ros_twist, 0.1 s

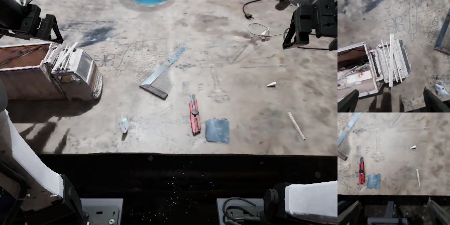R 276 -273 310, 46 1 -89, -1 -100 -2, 92. L 395 338 243, 44 -13 -89, -22 -97 3, 91. Camera -73 12 557, 59 0 -81, 0 -100 0

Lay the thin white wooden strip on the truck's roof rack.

right_twist: {linear: {x: 0.000, y: 0.000, z: 0.000}, angular: {x: 0.00, y: 0.00, z: 0.00}}
right_gripper: {position: 0.092}
left_twist: {linear: {x: 0.002, y: 0.003, z: 0.008}, angular: {x: 0.02, y: 0.00, z: 0.02}}
left_gripper: {position: 0.092}
